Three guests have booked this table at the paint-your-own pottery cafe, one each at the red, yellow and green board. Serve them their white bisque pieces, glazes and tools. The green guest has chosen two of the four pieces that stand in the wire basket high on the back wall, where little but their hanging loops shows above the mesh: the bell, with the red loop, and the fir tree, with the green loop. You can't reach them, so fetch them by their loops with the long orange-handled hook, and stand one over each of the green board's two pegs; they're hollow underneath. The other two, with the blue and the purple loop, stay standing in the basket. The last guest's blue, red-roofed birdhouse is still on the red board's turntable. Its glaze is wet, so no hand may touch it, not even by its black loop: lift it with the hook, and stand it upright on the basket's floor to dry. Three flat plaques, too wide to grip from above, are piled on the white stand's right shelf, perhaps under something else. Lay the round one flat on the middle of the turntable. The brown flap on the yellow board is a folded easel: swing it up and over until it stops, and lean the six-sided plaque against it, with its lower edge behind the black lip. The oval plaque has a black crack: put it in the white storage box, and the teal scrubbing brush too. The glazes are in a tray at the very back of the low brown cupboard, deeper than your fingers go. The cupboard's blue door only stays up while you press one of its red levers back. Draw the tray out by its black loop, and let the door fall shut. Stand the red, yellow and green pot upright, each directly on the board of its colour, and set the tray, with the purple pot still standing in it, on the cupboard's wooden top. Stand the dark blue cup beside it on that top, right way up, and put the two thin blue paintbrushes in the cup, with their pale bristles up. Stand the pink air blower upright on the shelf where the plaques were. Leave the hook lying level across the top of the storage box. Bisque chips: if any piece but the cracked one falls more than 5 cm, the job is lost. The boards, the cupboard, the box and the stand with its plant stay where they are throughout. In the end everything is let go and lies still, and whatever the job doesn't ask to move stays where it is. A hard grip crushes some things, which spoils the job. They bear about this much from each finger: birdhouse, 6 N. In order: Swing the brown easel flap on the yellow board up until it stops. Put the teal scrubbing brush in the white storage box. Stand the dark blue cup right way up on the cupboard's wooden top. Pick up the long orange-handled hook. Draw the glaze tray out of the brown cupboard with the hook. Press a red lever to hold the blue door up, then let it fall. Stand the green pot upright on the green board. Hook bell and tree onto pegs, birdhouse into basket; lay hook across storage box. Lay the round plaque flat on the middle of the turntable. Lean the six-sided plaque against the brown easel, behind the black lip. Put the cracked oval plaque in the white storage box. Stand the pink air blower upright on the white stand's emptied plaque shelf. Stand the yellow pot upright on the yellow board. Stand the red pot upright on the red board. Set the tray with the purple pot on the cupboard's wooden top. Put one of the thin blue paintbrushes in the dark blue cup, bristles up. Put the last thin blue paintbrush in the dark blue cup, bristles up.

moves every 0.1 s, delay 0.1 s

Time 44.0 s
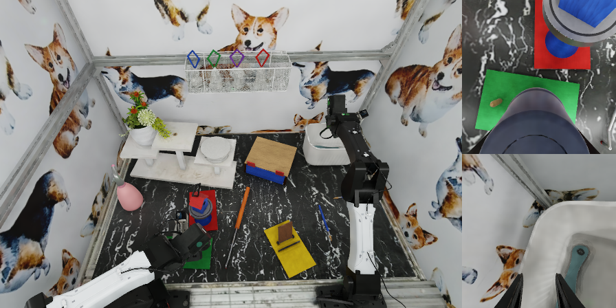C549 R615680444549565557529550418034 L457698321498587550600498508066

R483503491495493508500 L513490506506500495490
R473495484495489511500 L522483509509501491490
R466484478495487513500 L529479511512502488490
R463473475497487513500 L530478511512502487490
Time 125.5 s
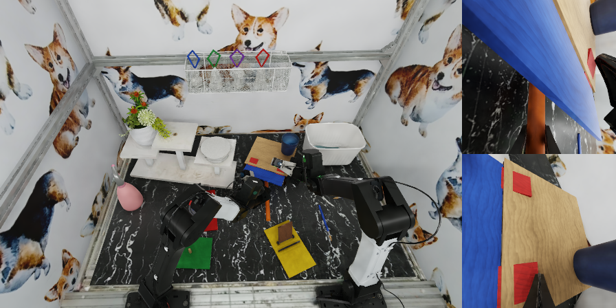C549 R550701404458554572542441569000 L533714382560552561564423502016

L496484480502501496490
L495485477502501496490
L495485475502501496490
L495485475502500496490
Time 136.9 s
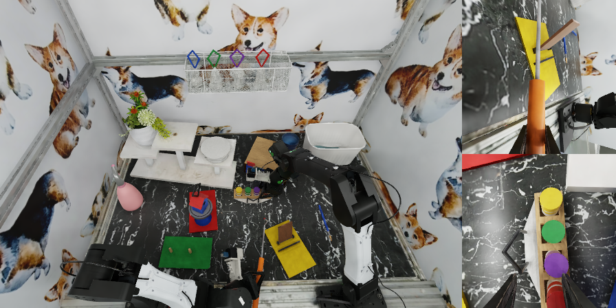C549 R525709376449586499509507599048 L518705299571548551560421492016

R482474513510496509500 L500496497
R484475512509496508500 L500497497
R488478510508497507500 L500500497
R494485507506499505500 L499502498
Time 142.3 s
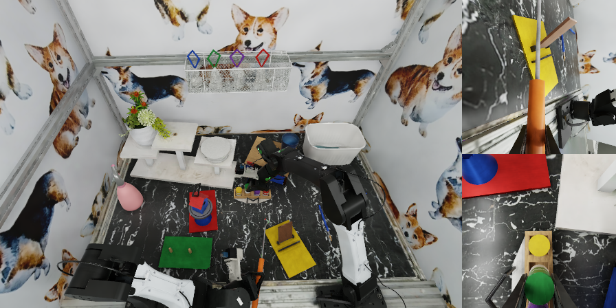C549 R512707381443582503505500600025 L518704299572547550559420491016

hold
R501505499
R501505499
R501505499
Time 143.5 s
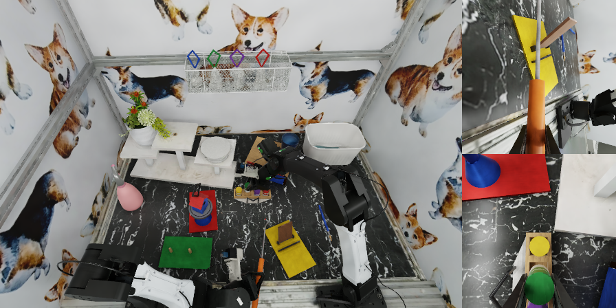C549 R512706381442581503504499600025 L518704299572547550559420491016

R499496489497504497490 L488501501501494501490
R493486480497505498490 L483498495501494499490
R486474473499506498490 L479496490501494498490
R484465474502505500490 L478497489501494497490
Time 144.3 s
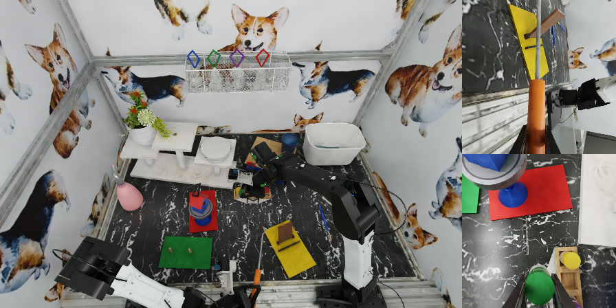C549 R505697366442582502506502600025 L515699287577541548551415490016

R484479467502507500490 L508503468501510499490
R484479467503507501490 L515503468501511500490
R490483481503507501490 L513500476501509499490
R488485481504507501490 L517496479500508498490
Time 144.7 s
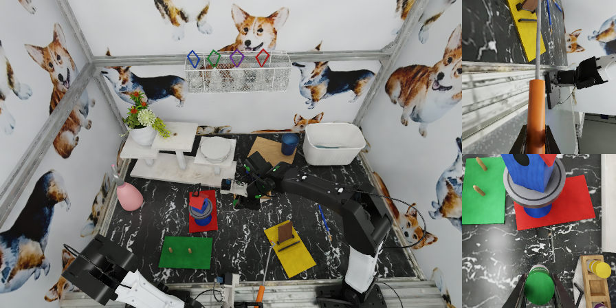C549 R499693351443582503508502600025 L517700276583541539549415484016

R486487479504507501490 L518497483500508498490
R482488470503507501490 L521499482500508499490
R485487479503506501490 L516499486500507500490
R483488482504507502490 L515498488500506499490
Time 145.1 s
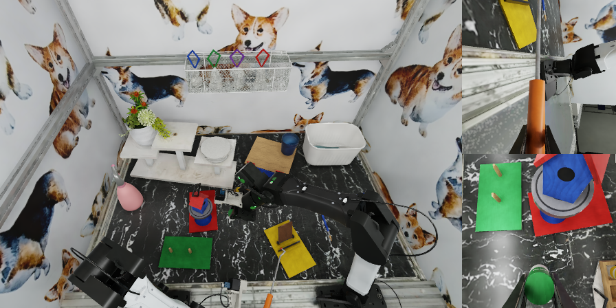C549 R495692342444582503509502600025 L521700272585540534548414482016

R481491483504509503490 L515498490501506499490
R477492476504509503490 L517500490501506500490
R481490481504507503490 L514500493501505500490
R476492488505508504490 L513499493500504499490
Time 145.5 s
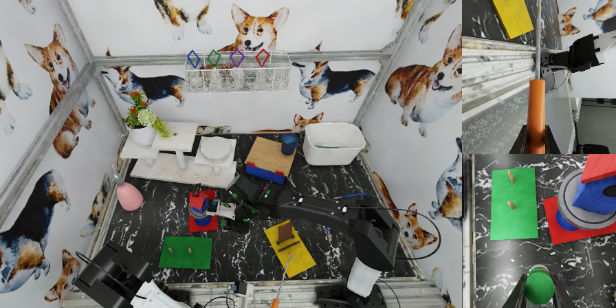C549 R490693333444583504511502599025 L524699270587540530546414480016

R472497493505509505490 L512500493500504499490
R466503491505510505490 L513501492501505500490
R470506491503508503490 L511500494501504500490
R471518498502509501490 L511500494501504500490
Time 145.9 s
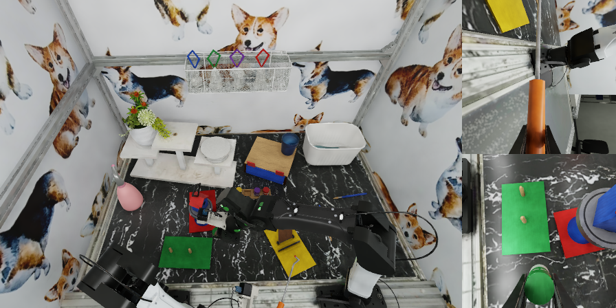C549 R482693326442581508514500599025 L527699268588539527545414478016

R470523505502510501490 L511500493500504499490
R469520508503510502490 L511501493500504500490
R469519509504509504490 L510502494501504500490
R472516512504510505490 L509502495501503500490
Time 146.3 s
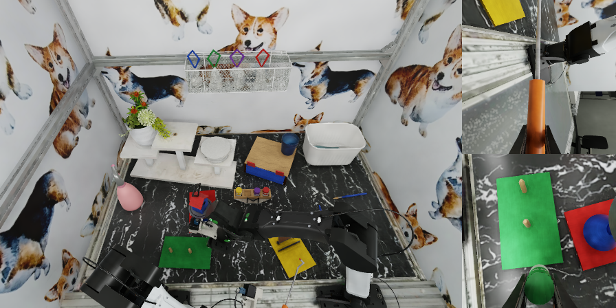C549 R476703324445583509518501598025 L529699266589539525545413477016

R477508515504509505490 L507502496
R483510513504507504490 L506502497
R487509510503505503490 L505500498
R488508508503504503490 L505501498
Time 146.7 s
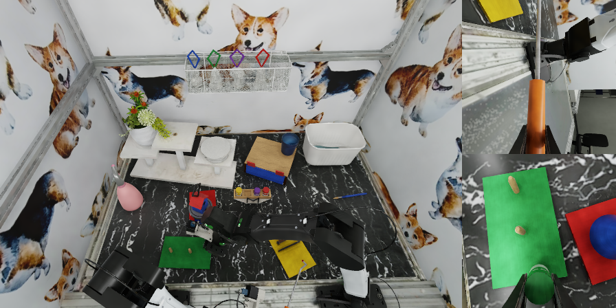C549 R473709325445583512523501597025 L530700266589539524544414476016

R492512507503504502490 L505501498
R494513506503504501490 L505501498
R496513505503504501490 L503501499
R497513504502504500490
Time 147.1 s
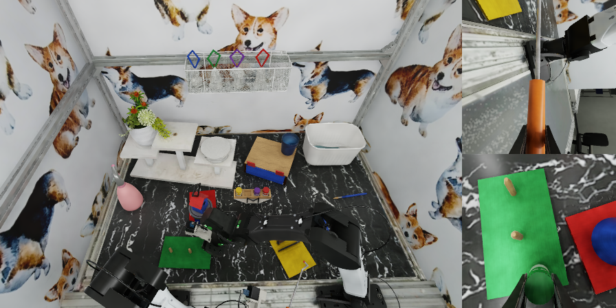C549 R472712326444582513524501597025 L531700265589539523544414475016

R497512504502503499490
R497510504502503499490
R497508504502503500490
R497506504503503500490
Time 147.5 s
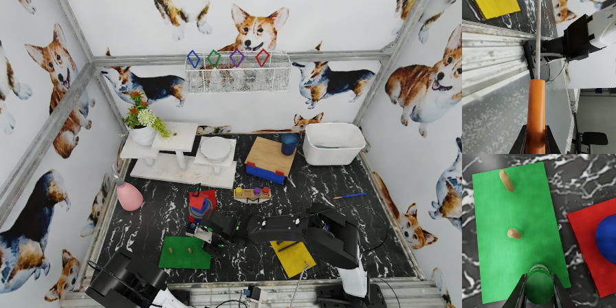C549 R472714326445582513524501597025 L531700265589539523544414475016

R497506504503503500490
R498506504502503499490
R497504503502503500538
R497500502502502500538
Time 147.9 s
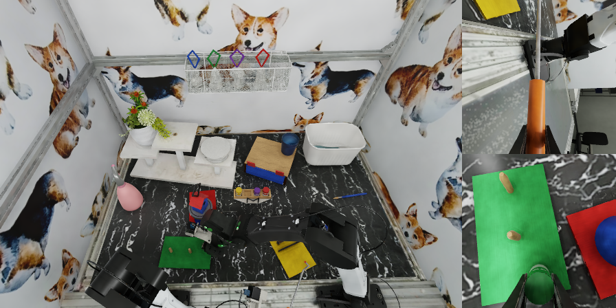C549 R471714326444582514525501597032 L531700265589539523544414475016

R497500502501501500530
R497497502
R497497502
R497497502
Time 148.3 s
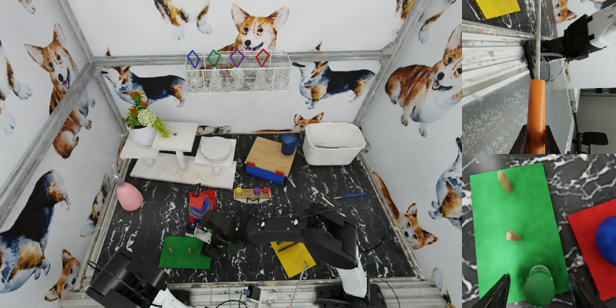C549 R471715326444582514525500597062 L531700265589539523544414475016

R497497502
R497497503
R497497502
R497497502
R498497501
R498498501
hold
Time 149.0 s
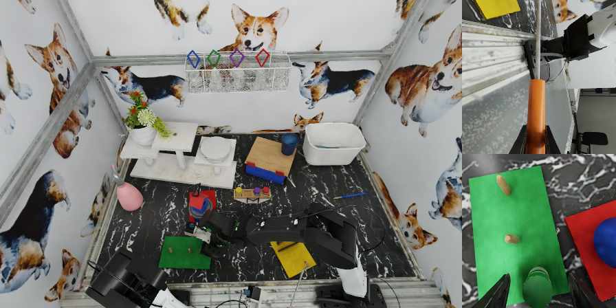C549 R471714326444581515526500597062 L531700265589539523544414475016

hold
hold
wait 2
R509497497499500498500
R517494495499500496500 L500500500
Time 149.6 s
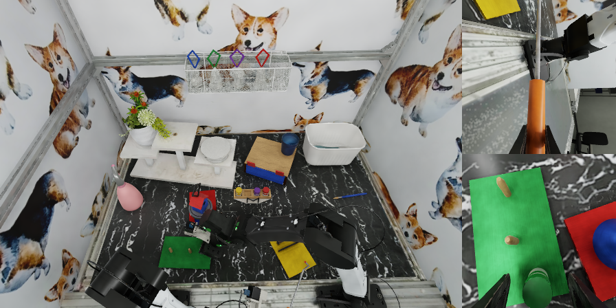C549 R470714327444582515526500597062 L531700265589539523544414475016

R526483495504499493500
R534470496509498492500
R530467497510498494500
R526461496515495493500
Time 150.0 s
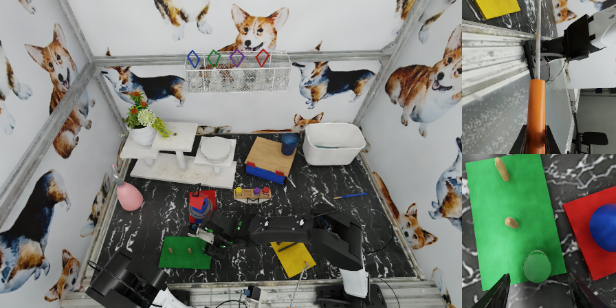C549 R476711325450585517526496597062 L531700265589539523544414475016

R525463495518493490500
R528463492521492486494
R528457493523491486494
R527451495524491487492
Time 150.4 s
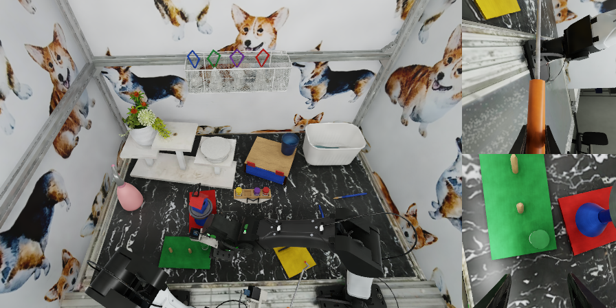C549 R482701322458586529516476596057 L531700265589539523544414475016

R528451497524492487495
R529453497524492486492
R530454496524492486495
R531455496524492485493
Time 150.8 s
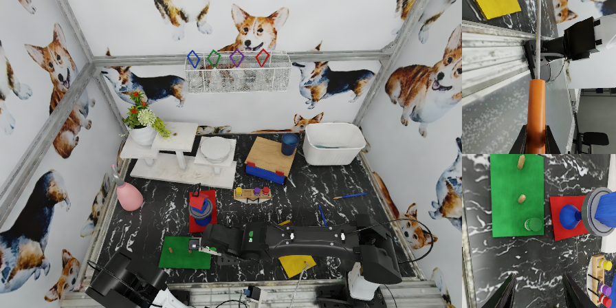C549 R487689318464583543502455589047 L531700265589539523544414475016

R532453496525492485495
R532452497525492486500
R532452497525492486500
R533452498525492486500 L491503504501501503490
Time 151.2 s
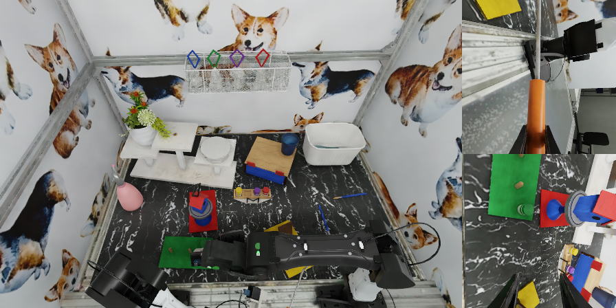C549 R492679315469578555488439579043 L531700265589539523544414475016

R532451498525492486500 L482508508502502506490
R530456499522493487500 L469509514502503508490
R527460500520494489500 L460509519502503509490
R525464501518496491500 L458509520502503509490
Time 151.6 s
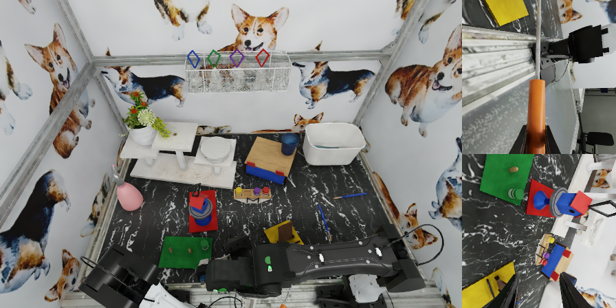C549 R498668311472569567473427563043 L526701268588543523548416474016

R522469502515496493500 L458511520503504510490
R518471502513497495500 L457515520504505511490
R516473502511497496500 L455518521504505511490
R514476503508498498500 L465517514504505510490
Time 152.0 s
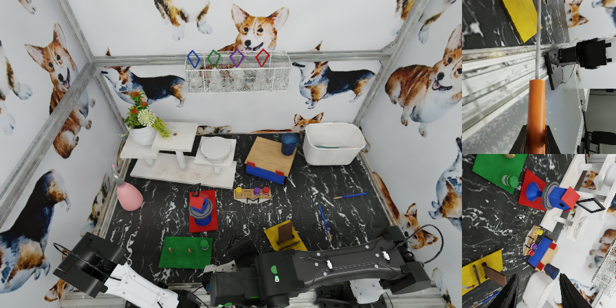C549 R501662309473562574464423552043 L514701275586546522551418474016

R512480502506499499500 L466518515503505510490
R511483503505499500500 L465519518503505510490
R509484502504499500500 L467518517503505509490
R509486503504499501500 L470515516502507508490
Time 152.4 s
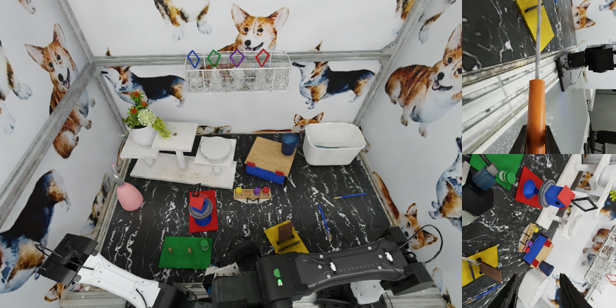C549 R502660309473560575462422549043 L505701282585549522553420473016

R509486504503500501500 L473516514502509509490
R509487504503500501500 L476512522502509508490
R509487504503500501500 L481505522502511506490
R508488504 L486502524502509508490
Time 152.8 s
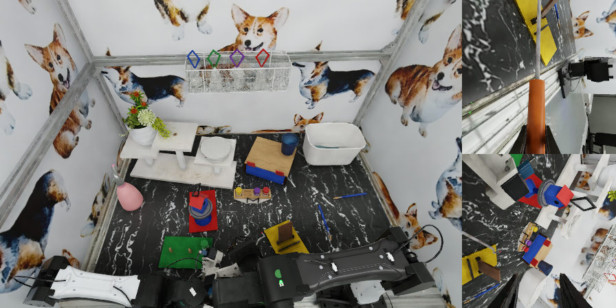C549 R502659309473559576462421548043 L498700292584549524554420474016

R505493503 L492496521502509509490
R502498501 L498486520501509507490
L505478522501506507490
R499503500 L509474524500504507490
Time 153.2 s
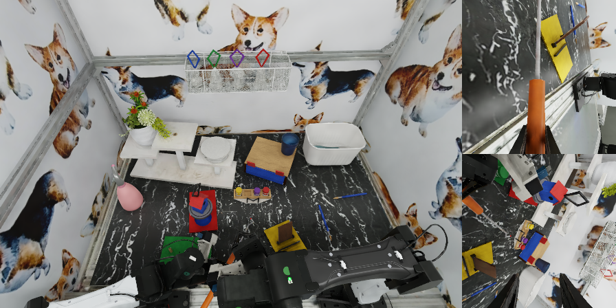C549 R504656309472557577463420546043 L492700305576558528564427478016

R499503500 L512472526500502508490
R499503500 L510478518500503505490
R499503500 L509479521500501506490
R499502500 L509481522499500509490
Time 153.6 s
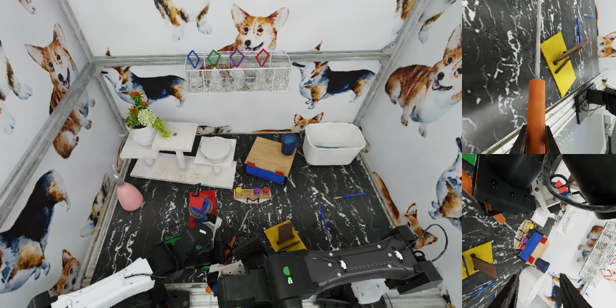C549 R504656310472557577462420546043 L495694315568568529573434482016

R499502500 L511475530499498510490
R499503499 L513475534498497510490
R499502499 L509479534497496511490
R499502500 L505483528497496509490
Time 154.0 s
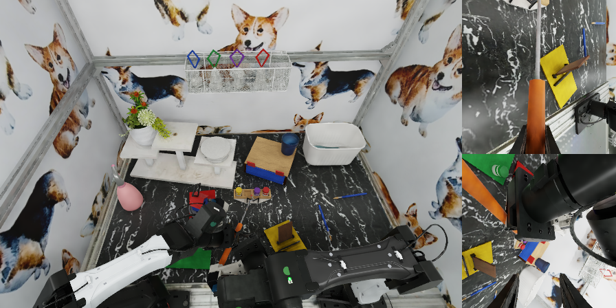C549 R504656310472557577462420546043 L500687326559576529581442488016

R499502499 L505483526498496509490
R499502500 L503487523497496508490
R499502500 L502491517498498507490
R499502500 L501492515498498506490
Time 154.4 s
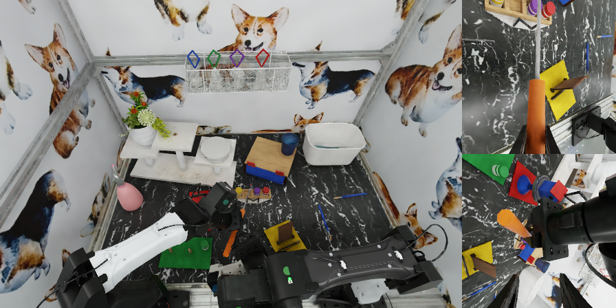C549 R504656310472557577462420546043 L502682335552580530585447493016

R499502500 L500493511498498505490
L501493511498499504490
L501493510498499504490
L501494508498499503490
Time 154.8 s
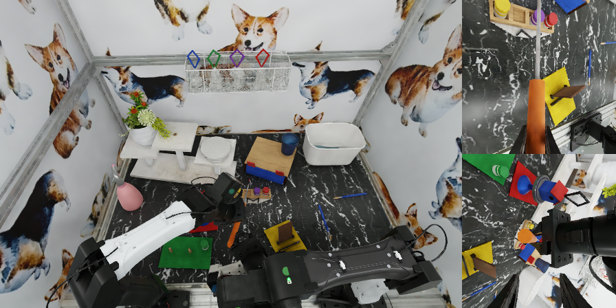C549 R504656309472557577462420546043 L503680339548583529587451497016

L502494507499499503490
L501496504
L501496505
L502495505
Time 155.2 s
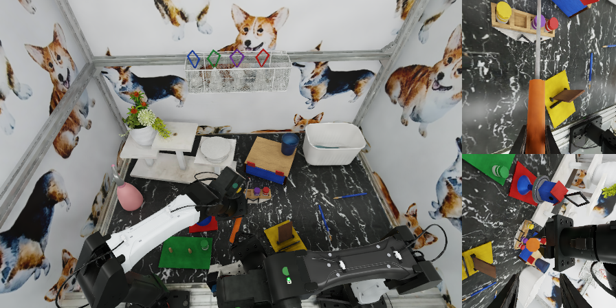C549 R504656309472557577462420546043 L504679341545584529588453499016

L504494507
L503494506
L502496503
L500497501
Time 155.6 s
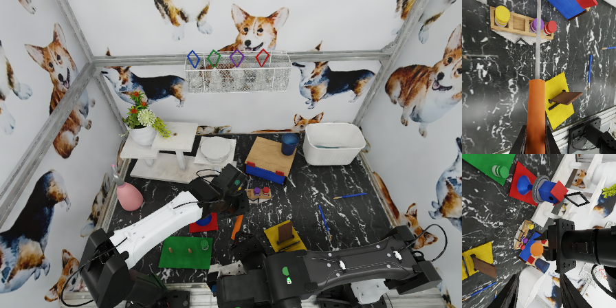C549 R504656309472557577462420546043 L505678343545585529588453499016

L500497501
L500497501
L501497501
L501498501
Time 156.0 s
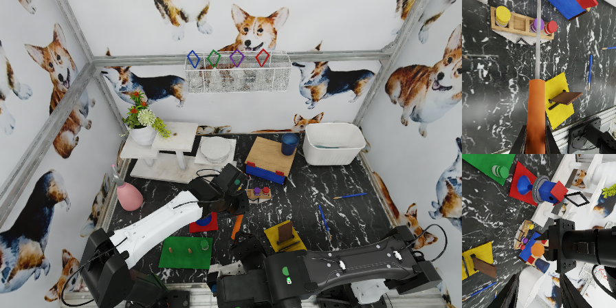C549 R504656309472557577462420546043 L505677343545585529589454499016

hold
hold
hold
hold
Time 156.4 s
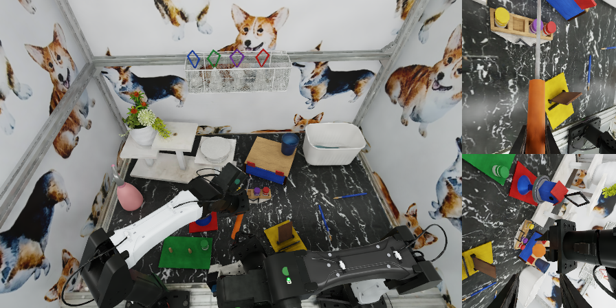C549 R504656309472557577462420546043 L505677343545585529589454499016

hold
R496505506499500501500
R492510512
R491513517
R490511519
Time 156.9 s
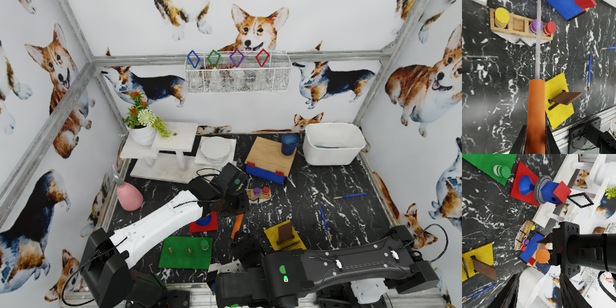C549 R503659311473558577462420547043 L505677343545585529589454499016

R491505512500498503500
R492502510500498503500
R493500510500498504500
R495500511500499504500
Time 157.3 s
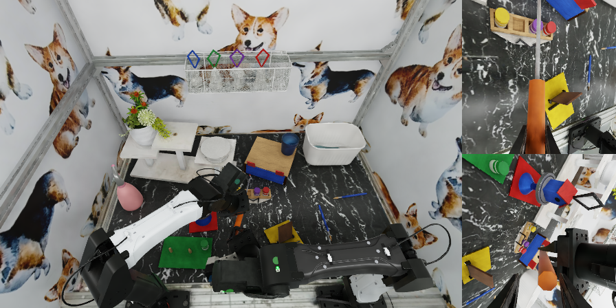C549 R501663316474559577460421547043 L505677343545585529589454499016

R497498510500500503500
R497495507501500504500
R497494506501500504500
R498497507501500503500
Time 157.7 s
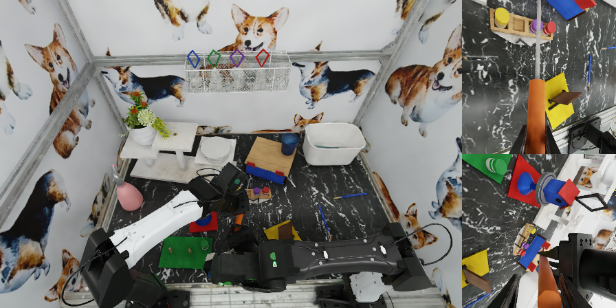C549 R500666319474558577461421547043 L505677343545585529589454499016

R499497508
R499496507
R499494505
R499493502500499503500
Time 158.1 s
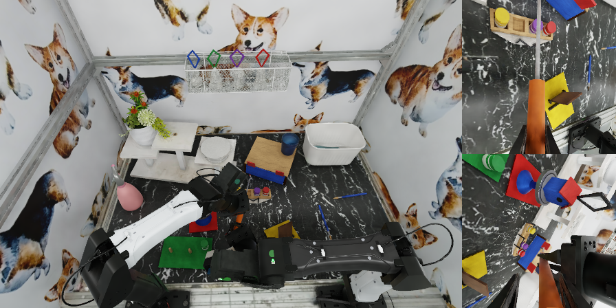C549 R500667321475558577460421546043 L505677343545585529589454499016

R499493501500500503500
R500493500
R500492501
R500492501
R500493501
R500493500500500503460
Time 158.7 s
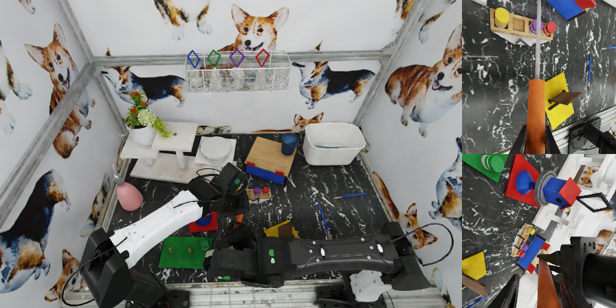C549 R500667322474558577461421546043 L505677343545585529589454499016

R500494500500500502460
R500496500500500501480
R501498499500500500485
R501498499500500500485
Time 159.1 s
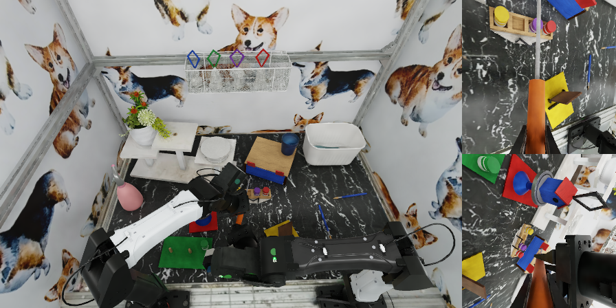C549 R500666322473557577462420546016 L505677343545585528588453499016

R501498500500500500485
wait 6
L499499501501500500521
L499499501501500500521
L493494494499500501518
R497500500 L488490487497501501500
R497502500 L482478482497501501500
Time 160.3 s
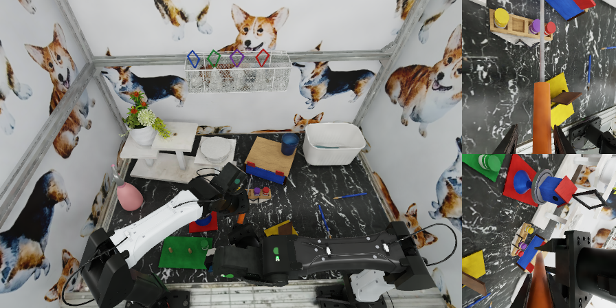C549 R501665322473558577462420546016 L505677343544585529589454498036

R497503501 L479468480
R497503501 L474463481500502504500
R497503501 L468466483501503509500
R497503500 L472480485500502510500
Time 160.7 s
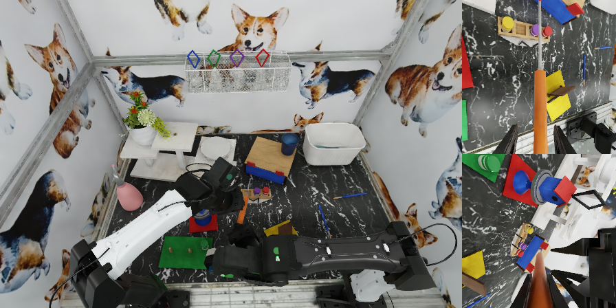C549 R501665322473558577462420546016 L500666341545584531589454496036

R498503501 L471482492501502512500
R498503501 L470480498503503513500
R499503501 L470474503505503512500
R500497503502499500490 L470475509505504512500
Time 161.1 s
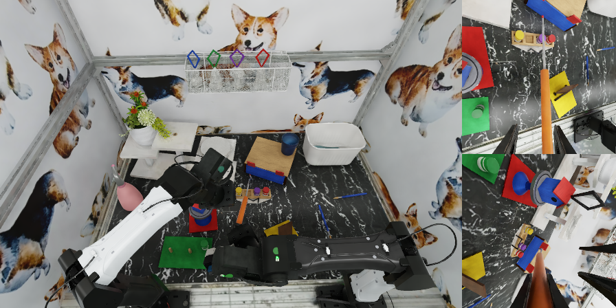C549 R500665322473558577462420547016 L492654342538584538592462491036

R501490506503497502490 L470481511504504513500
R501484508504496502490 L470483514504504514500
R504485507504496501490 L479492507501504511500
R510477510505496503490 L478494510502503511500
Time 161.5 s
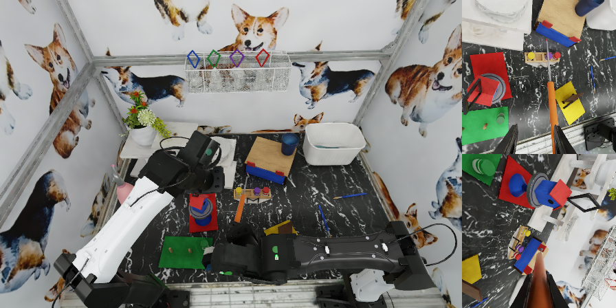C549 R499664323471556578463419545016 L484645348532584544595471487036

R514470514506495504490 L474496514502503511500
R518464519507494505490 L469493522504502511500
R513471514506495504490 L478496515502503508500
R512471513506494504490 L479499515502503508500
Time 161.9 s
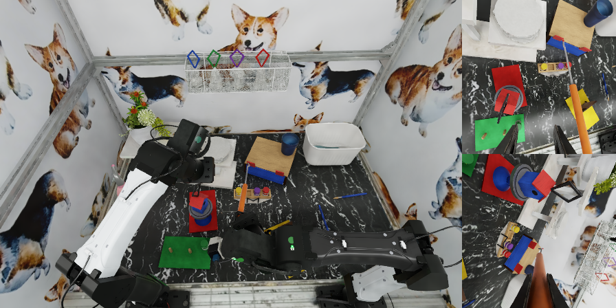C549 R502655328467550580466415539016 L476641354525583549597480485036

R511472514506493503490 L477502518502503509500
R515468517507492504490 L471502526503502510500
R512472513505493504490 L479502520502502508500
R511469511506492505490 L480502520503503507500
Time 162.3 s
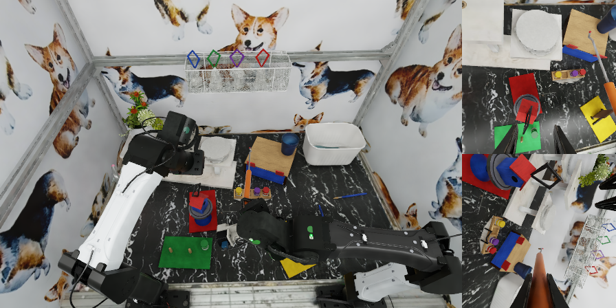C549 R507647334463544582469411533016 L467640361518583553598489484036

R510469512507491505490 L477502522503503507500
R513465515508491506490 L470502528504501508500
R510471511507492506490 L480503522503502506500
R509468509508491507490 L484503520502502506500
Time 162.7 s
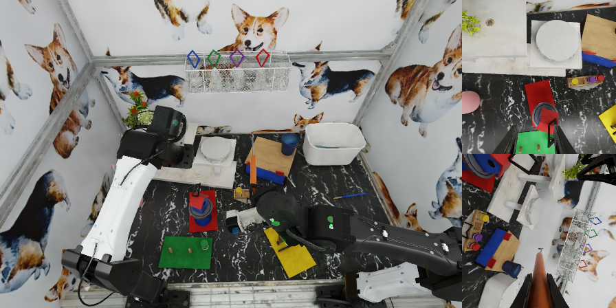C549 R512638340458537583472408527016 L458640368511582555599497484036

R508468510508490507490 L483503519502502505500
R511464513509489507490 L477503522502501506500
R508469509508491507490 L484504517502501504500
R507466506509490508490 L489503515502501503500
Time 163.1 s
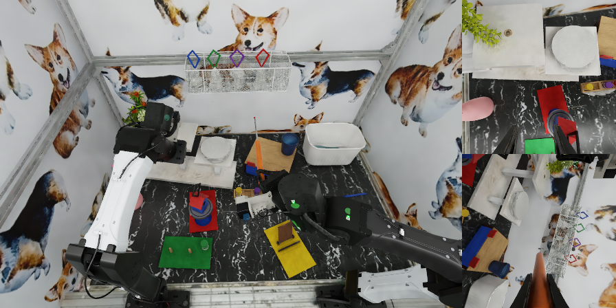C549 R518628347454528584477405519016 L450641374505582557599505485036

R506463506510489508490 L491502514502501503500
R510458510512489509490 L487504515501500503500
R509461507511491509490 L489505513
R508458506512490510490 L491504512500501502500
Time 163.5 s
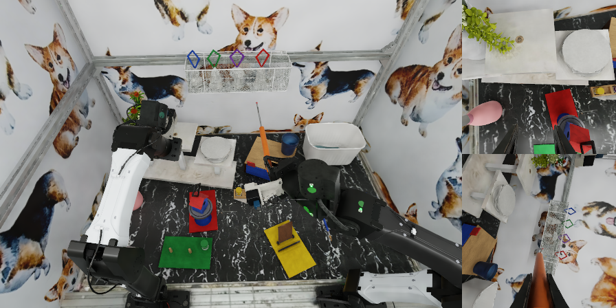C549 R521622352451521584481403513016 L446642377502581559598508484036

R509455508513489511490 L492502511
R513450512514488512490 L492502512501501501500
R515450517513490512490 L492503511501500501500
R513450517512489512490 L494504510
